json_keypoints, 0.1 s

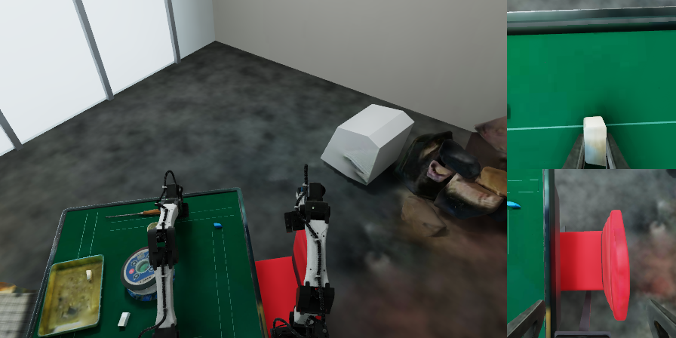R 276 -273 305, 47 0 -88, -1 -100 -1, 94. L 611 206 20, 50 -3 -86, -2 -100 2, 19. Camera -439 4 1328, 70 -10 -71, -14 -99 0
{"right": {"points": [219.7, -273.0, 411.4, 276.4, -215.6, 305.9, 275.6, -329.6, 305.0]}, "left": {"points": [550.5, 209.4, 123.9, 610.7, 186.6, 20.8, 611.4, 225.2, 19.9]}}

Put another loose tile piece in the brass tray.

{"right": {"points": [219.6, -273.0, 411.5, 276.3, -215.5, 306.0, 275.5, -329.5, 305.1]}, "left": {"points": [551.1, 207.3, 140.0, 611.8, 194.5, 36.8, 612.0, 214.4, 36.3]}}
